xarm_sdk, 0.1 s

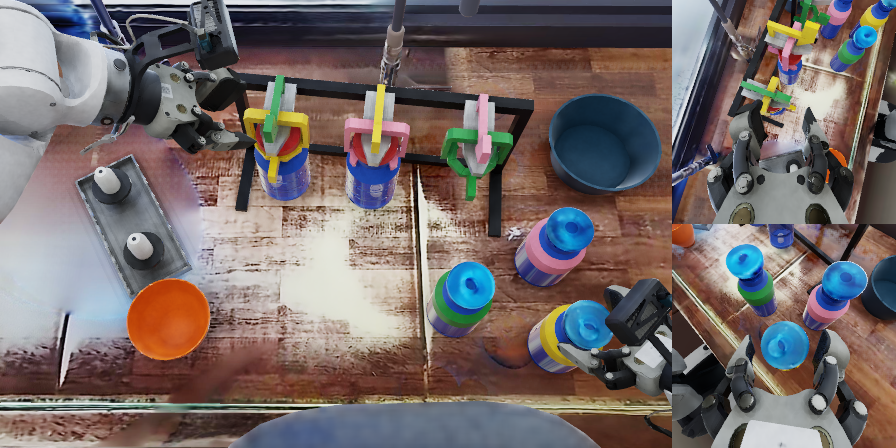R 353 -285 128, 59 58 -56, 70 -72 -1, 85. L 558 133 261, 20 -72 -67, -96 -27 0, 51. Camera 166 20 893, 38 0 -92, 0 -100 0
right.set_servo_cartesian([353.5, -284.6, 128.1, -178.9, -56.3, 43.3])
right.set_gripper_position(597)
left.set_servo_cartesian([558.0, 132.7, 261.2, 179.9, -48.2, -74.0])
left.set_gripper_position(357)

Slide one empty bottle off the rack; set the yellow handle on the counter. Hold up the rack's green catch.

right.set_servo_cartesian([348.5, -289.7, 147.6, -179.4, -56.4, 43.8])
right.set_gripper_position(603)
left.set_servo_cartesian([558.0, 132.6, 261.2, 180.0, -48.2, -74.1])
left.set_gripper_position(355)
